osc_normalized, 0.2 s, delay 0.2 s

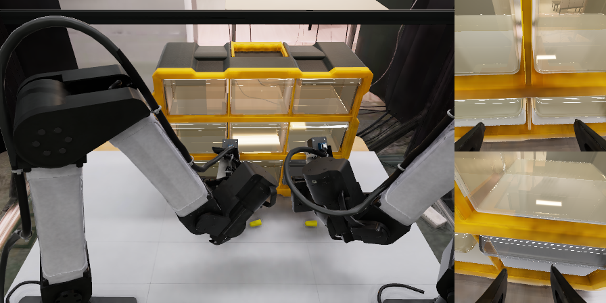R 276 -110 64, 92 12 -36, 14 -99 2, 42. L 277 54 58, 93 0 -36, 0 -100 0, 92. Camera -259 55 553, 79 0 -61, 1 -100 0

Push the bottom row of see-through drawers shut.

[-0.180, -0.065, 0.167, -0.005, -0.005, 0.093, -1.00, -0.207, 0.003, 0.164, -0.003, -0.004, -0.128, -1.00]
